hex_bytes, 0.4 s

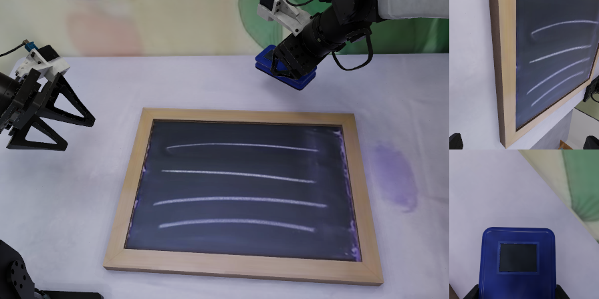R 99 456 512, -40 83 39, 67 -3 74, 54. L -243 412 320, 69 72 -6, 72 -69 -5, 91. Camera 534, -3 82 57, 100 3 0

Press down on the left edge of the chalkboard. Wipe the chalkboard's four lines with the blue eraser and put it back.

7C588286A7FA80380BDBE8077FD7F17F580A80B000
